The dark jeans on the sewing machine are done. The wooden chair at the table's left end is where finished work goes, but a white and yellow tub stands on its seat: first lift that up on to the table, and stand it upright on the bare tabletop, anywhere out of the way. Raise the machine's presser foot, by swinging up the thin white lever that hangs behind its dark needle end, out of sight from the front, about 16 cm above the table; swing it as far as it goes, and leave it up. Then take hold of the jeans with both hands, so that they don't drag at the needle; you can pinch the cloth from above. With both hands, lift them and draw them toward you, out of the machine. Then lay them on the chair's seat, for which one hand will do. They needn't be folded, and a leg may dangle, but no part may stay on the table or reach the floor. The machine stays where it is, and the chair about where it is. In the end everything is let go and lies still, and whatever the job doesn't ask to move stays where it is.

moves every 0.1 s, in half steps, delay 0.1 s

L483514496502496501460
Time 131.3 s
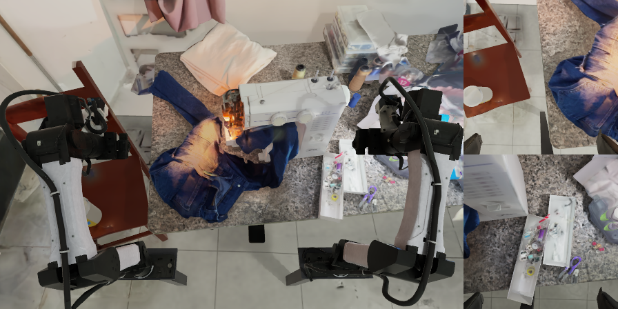C562 R596671349500590544600500499092 L417669349502588547600499499092

L468528494503490502460
L437552488508482505477
L412566482513476509495
L394584473515472510500
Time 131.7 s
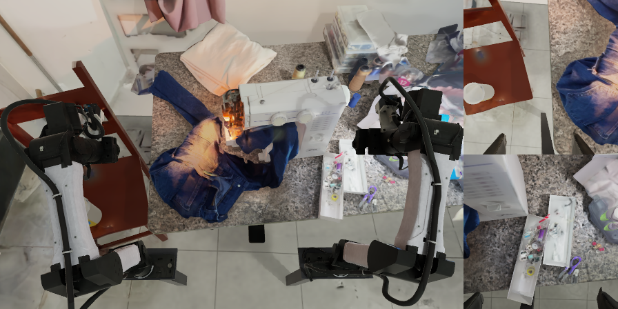C562 R596671349500590544600500499092 L410677349497588548600500507050

L390592472513472509500
L390598472513474509500
L391600473513476509500
L397602472513476509500
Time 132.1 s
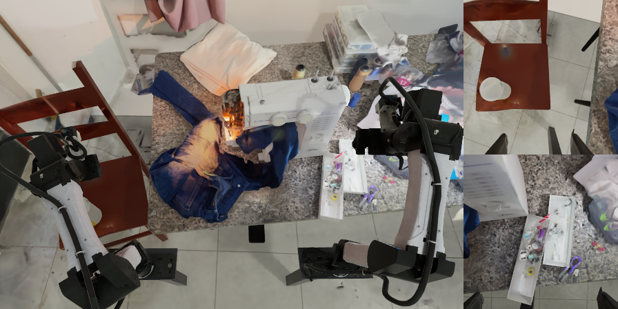C562 R596671349500590544600500499092 L390694345481583553596504529049

L399602473513474509500
L405608475515472507500
L406618476511470505500
L415632474509470501500
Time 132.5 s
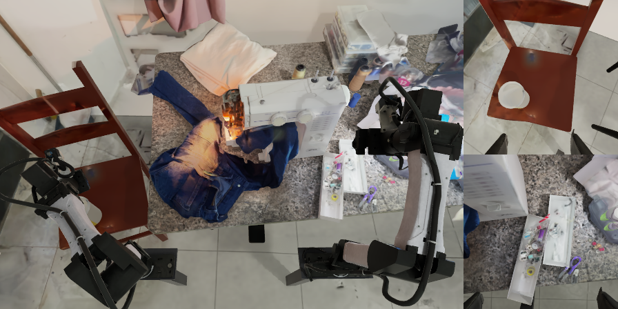C562 R596671349500590544600500499092 L370711341464575556588508546049

L417636473510468499500
L426642471511466498500
L428648471511464498500
L437654469509464497500
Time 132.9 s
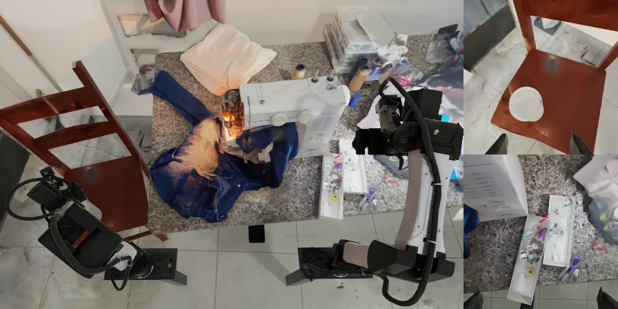C562 R596671349500590544600500499092 L355733339451567555579508561049

L442658468509462497500
L446658465509460497500
L446658465509460497500
L447640468509462497500
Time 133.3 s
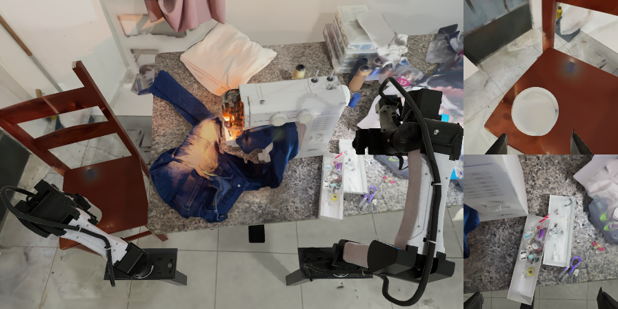C562 R596671349500590544600500499092 L345759337440562551567505574049

L437612479511464502500
L442574487510470506500
L451554488508476505500
L464526489507484504500
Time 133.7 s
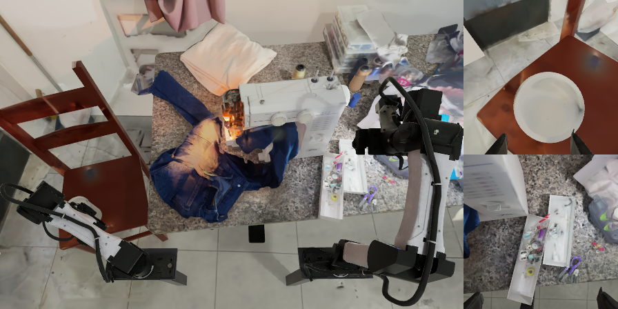C562 R596671349500590544600500499092 L340779334434561543556502583049

L472508492504488505500
L477496495504492505500
L479496496504494505500
L481496497504496505500
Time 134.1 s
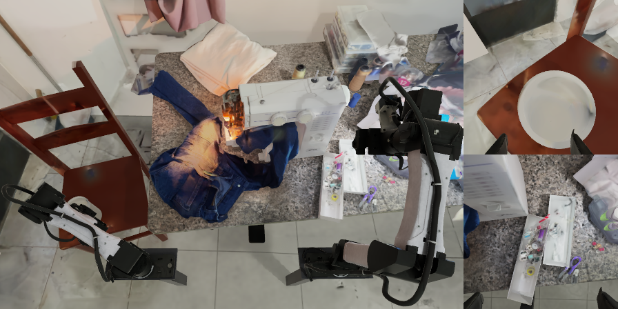C562 R596671349500590544600500499092 L338781333432561541552501585049

L481496497503496507500
L485500497
L492502497
L497500498
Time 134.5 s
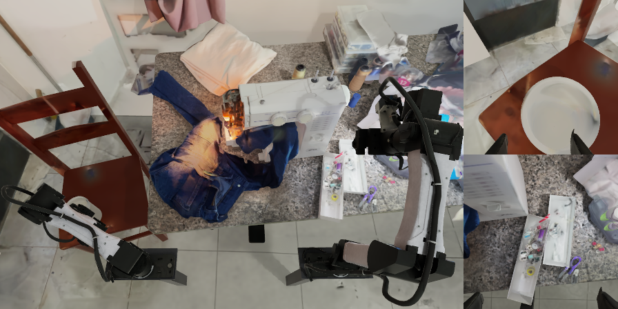C562 R596671349500590544600500499092 L336781333430559541551501586049

hold
hold
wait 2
L481510504500498500500
L460520510
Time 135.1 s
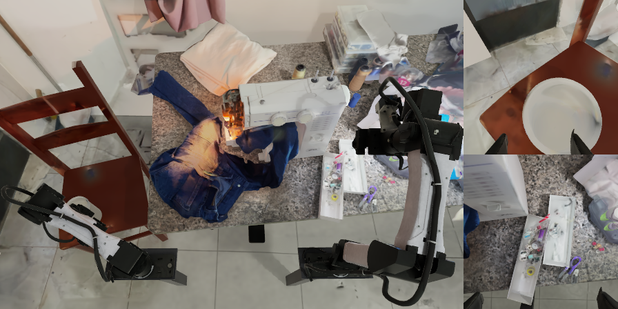C562 R596671349500590544600500499092 L335781333430558541550501586049

L443534515499496497500
L437544517499496497500
L451550514
L469554508
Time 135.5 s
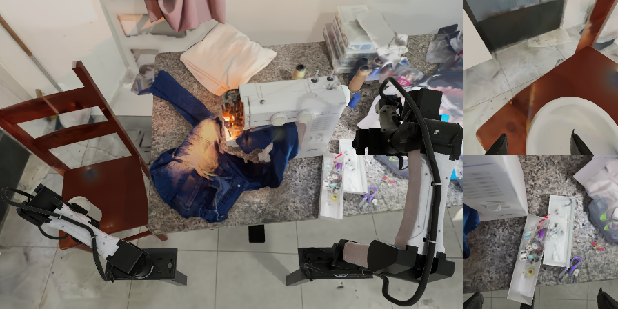C562 R596671349500590544600500499092 L325786336428558539548501587049

L491558503
L498556503
L501536503
L501516503
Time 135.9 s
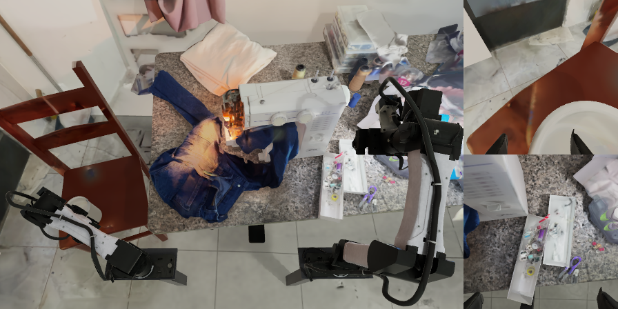C562 R596671349500590544600500499092 L322795336428558538548501588049

L500502504
hold
hold
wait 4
L502502501500500500460
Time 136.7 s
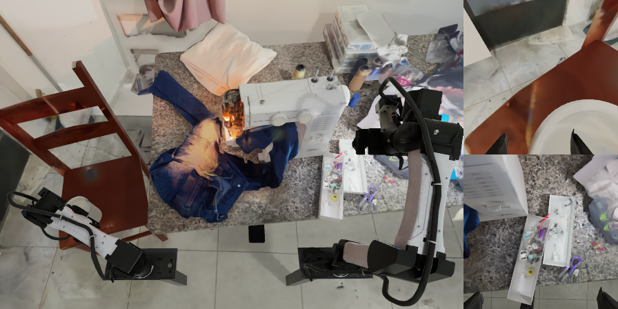C562 R596671349500590544600500499092 L322796336428558538548501588049

L502502501500500500460
L502502501500500500474
L503502499498500499487
L503502499498500499487
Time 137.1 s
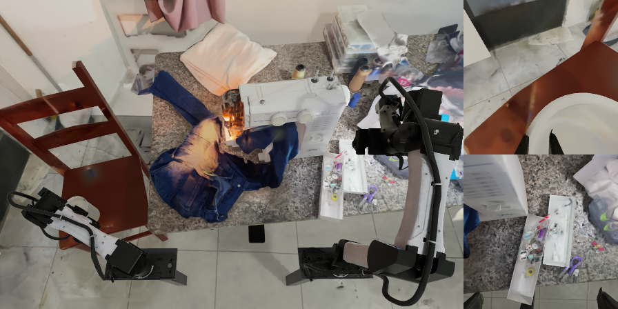C562 R596671349500590544600500499092 L322796337428558539548500588014

L503502499498500499487
hold
L503502499
L503502499
hold
L503502499
L503502499
L503502499
L503502499
L507482504
L511462509
L520418517
L520378525499500502491
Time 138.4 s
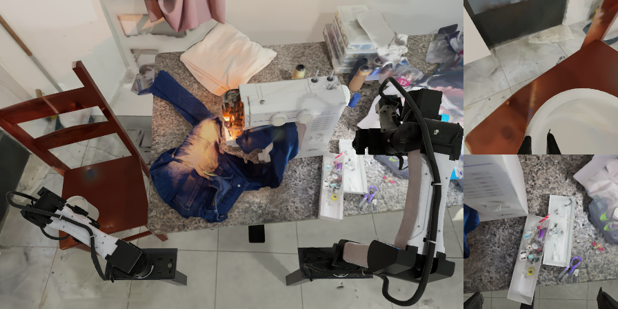C562 R596671349500590544600500499092 L323795336430561537547500588010

L516332541503500507491
L509306553507500512491
L514302549509498513491
L520310543507498512491
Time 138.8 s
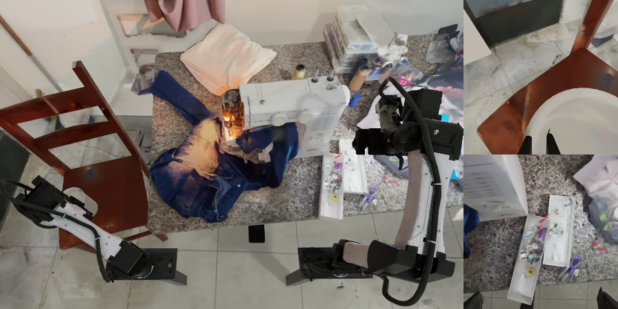C562 R596671349500590544600500499092 L327774340432563537548501588010

L526318538505498510491
L527318536505496510491
L527318536505496510491
L527316536507496512491
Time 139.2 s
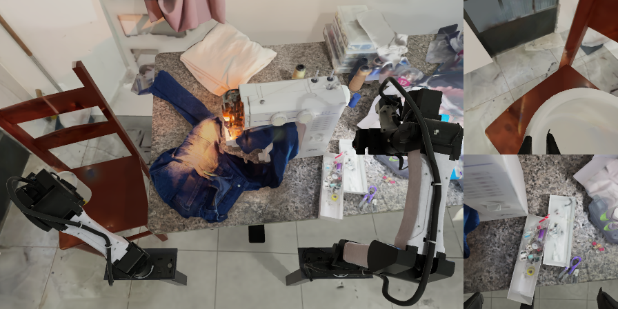C562 R596671349500590544600500499092 L332748346432564537549502587010

L524310544509496513491
L520300553512496515491
L536308563515500517491
L552322567515504517491
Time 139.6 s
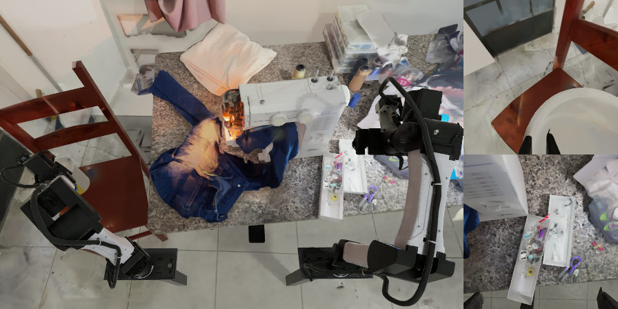C562 R596671349500590544600500499092 L339724352433566536549503587010

L580350575513518513491
L596368580511532512491
L611388586512540510491
L623404590513546509491
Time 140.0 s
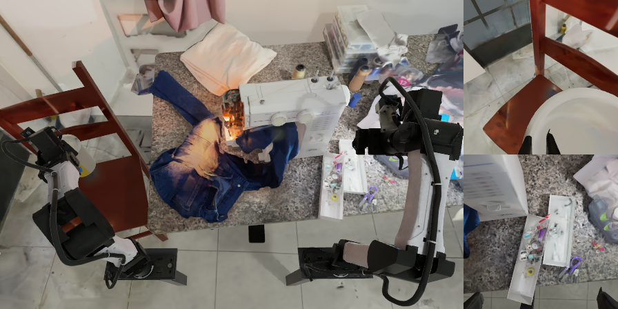C562 R596671349500590544600500499092 L352706363437564544559503580010

L634418595512550508491
L638422596510552506491
L641422595510552506491
L639420594512550508491
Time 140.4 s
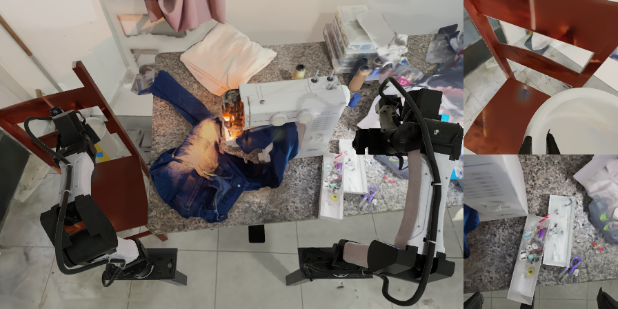C562 R596671349500590544600500499092 L373699378451563560578501563010

L640426592511550505491
L641438591507550504491
L643454592505552503491
L648460592505552503491
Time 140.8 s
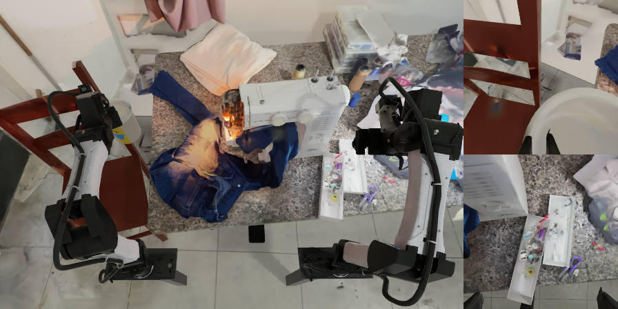C562 R596671349500590544600500499092 L396690393467560572591501541010

L650462589503548502491
L651462587505542503491
L652466585506538502491
L650470584506536502491
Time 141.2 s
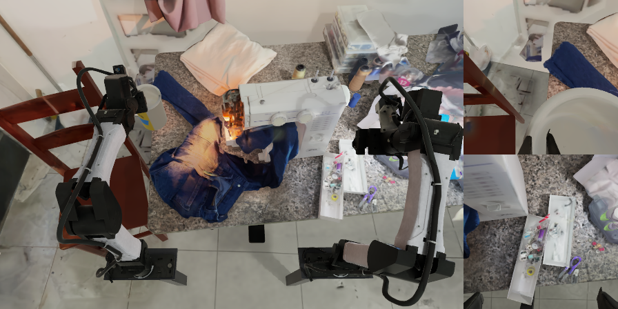C562 R596671349500590544600500499092 L419687409485561578598501518010

L650476582504534500491
L651478580506534502491
L653482577506536502491
L655488573506538502491
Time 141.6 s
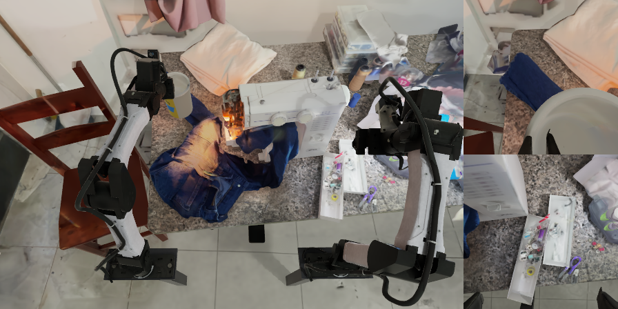C562 R596671349500590544600500499092 L443687423499561579600501501010

L657498567504538500491
L661508560506538499491
L656520550506540499491
L649528541506540499491
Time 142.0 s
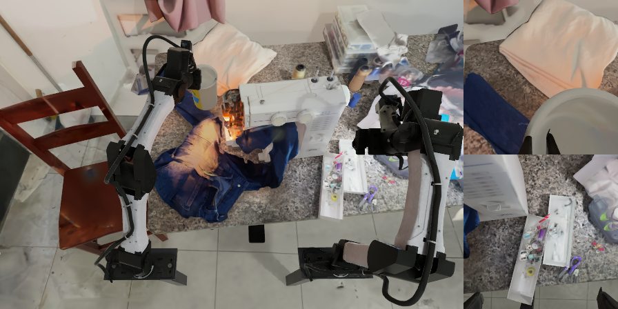C562 R596671349500590544600500499092 L467690435513561578599500483010

L625534530504536500491
L606534523504530500491
L577534514504520500491
L557534508507514500491
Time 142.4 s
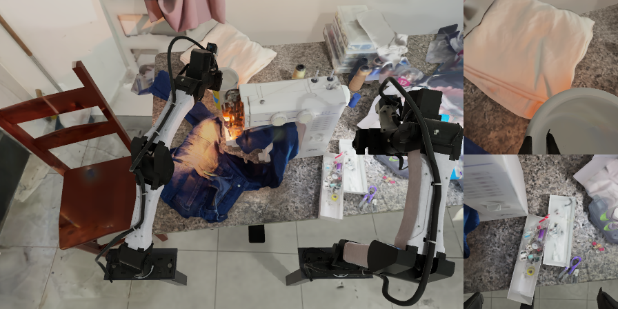C562 R596671349500590544600500499092 L484700441525561575595500468010

L540530504507510500491
L528542497503508502491
L523554491498506503491
L522554488498506503491
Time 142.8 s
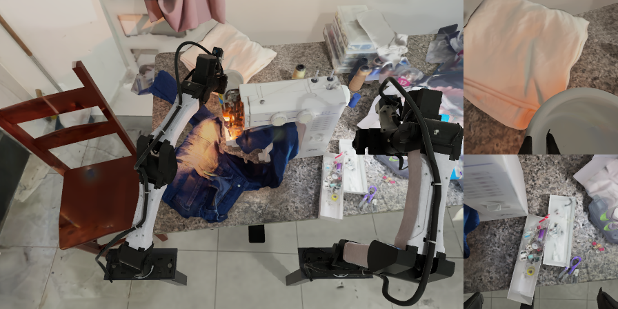C562 R596671349500590544600500499092 L488706444527559576594500466010

L522530488501506503491
L520514487501506503491
L519508486499506502491
L519508486498506503491
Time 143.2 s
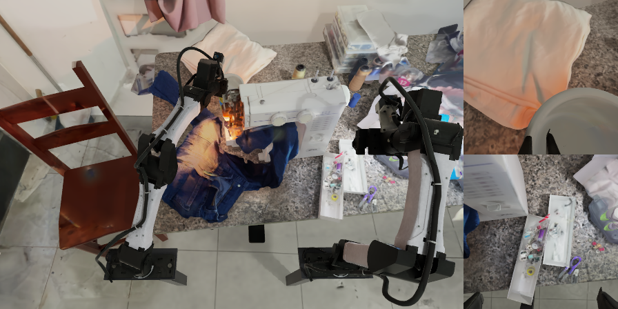C562 R596671349500590544600500499092 L488710444528558577594500466010

L517508485498506503491
L519508486498506503491
L519508486498506503491
L516508486
L512508489
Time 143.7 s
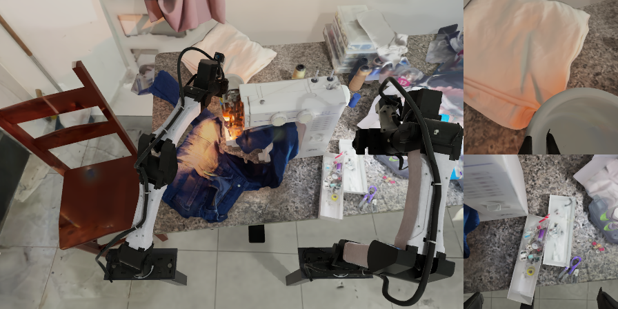C562 R596671349500590544600500499092 L489710443528558576594501465010

L507508493
L503508495
L502508497
L502508497
L501508498
L502506497
L502506497
L501506498
L501506498498500499521
L501506498498500499521
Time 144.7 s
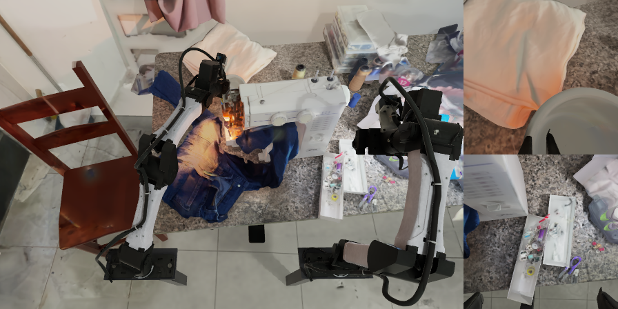C562 R596671349500590544600500499092 L490710443529558576593501464012

L501504498500500500516
L500490504
L491486511
L487480513506496499500
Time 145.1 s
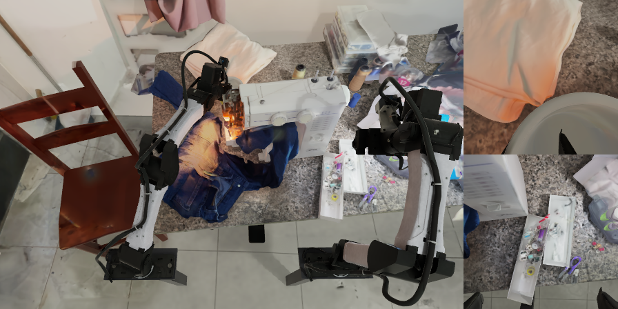C562 R596671349500590544600500499092 L492713441529561573593501462030

L488482511506496499500
L491482511506496499500
L495482508506498499500
L497482508
L498482506
L498484506
L498484506
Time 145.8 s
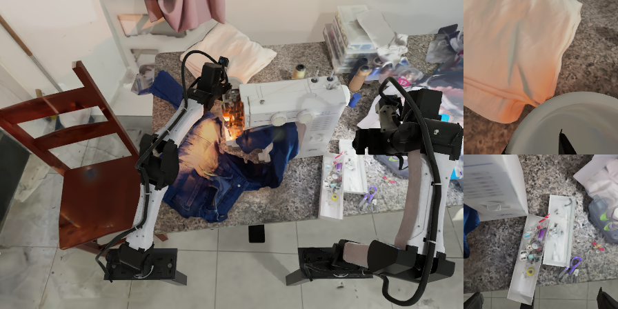C562 R596671349500590544600500499092 L492713441530561574593501462030

L498486506
L500488504
L498494503
hold
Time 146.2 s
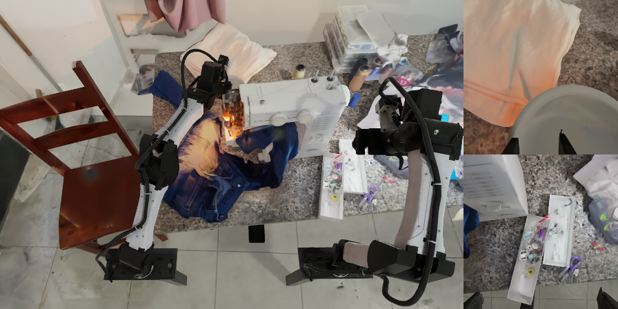C562 R596671349500590544600500499092 L492711441530559575593501462030

hold
hold
hold
hold
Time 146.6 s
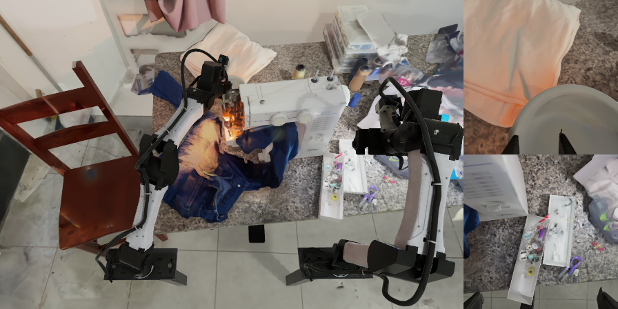C562 R596671349500590544600500499092 L492711441530559575593501462030

L497478498498502499500
L496458495
L495436490498506496500
L494430484499508494500
L491444470497516491500
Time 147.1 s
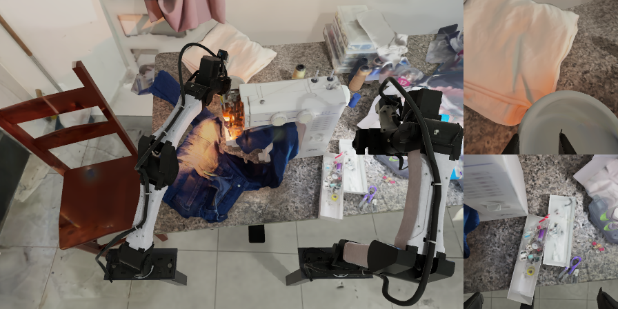C562 R596671349500590544600500499092 L492704441530560574592500462030

L490450456496522488500
L482456417490536482500
L479460389489548476500
L477468366485558471500
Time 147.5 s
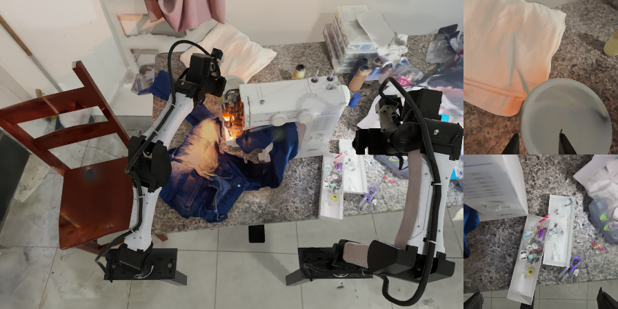C562 R596671349500590544600500499092 L488700434541561568588493453030

L480476357484564469500
L496488369486562470500
L509496382488556471500
L529514395488554474500
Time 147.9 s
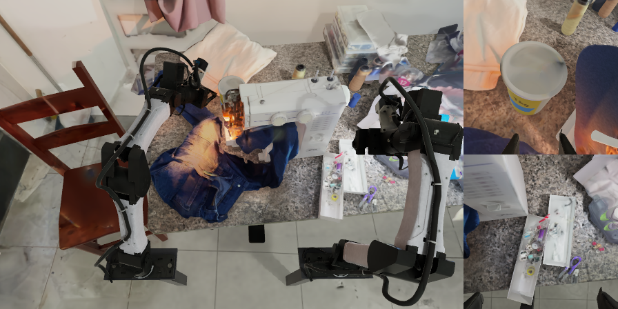C562 R596671349500590544600500499092 L482697417564559550572478434030

L542526401487550475500
L543528414489544476500
L541526424490538479500
L531512444494528484500
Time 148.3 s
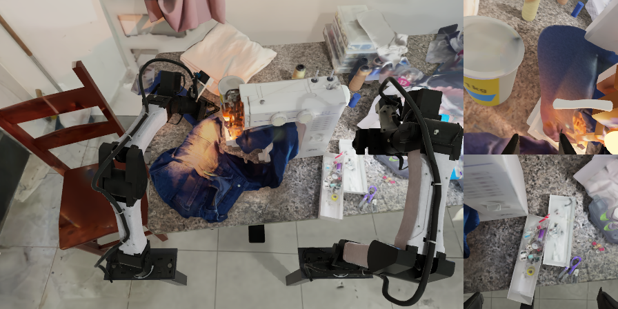C562 R596671349500590544600500499092 L487702406578554531554466423030

L521508459495518490500
L516510468495512492500
L514512471493510496500
L513512473495508497500
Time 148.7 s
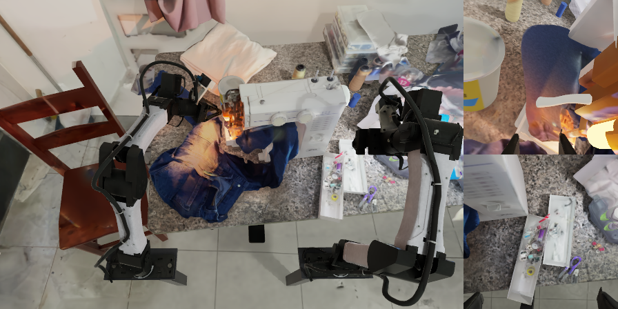C562 R596671349500590544600500499092 L488701403582550526547465419030

L512512474495508497500
L507510478494506498500
L506498487
L503496492
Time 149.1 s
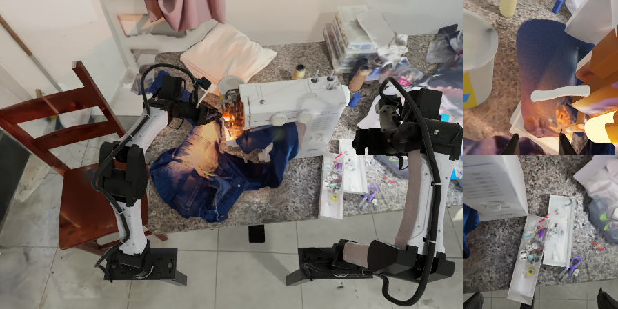C562 R596671349500590544600500499092 L489703401583550523545462419030

L503496495
L502496497
L502496497
L502496497
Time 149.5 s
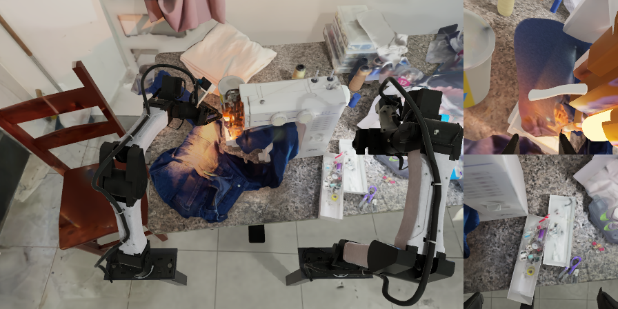C562 R596671349500590544600500499092 L489704400584550522545462419030

L501496498
L501496498
hold
hold
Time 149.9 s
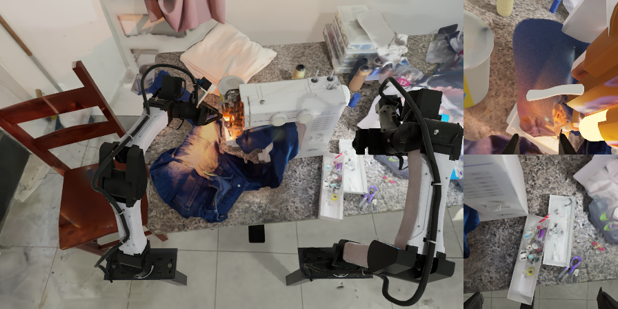C562 R596671349500590544600500499092 L489703400584550522544462419030

hold
hold
L514510504500498500471
L527520506500498500471
L541534510500498500490
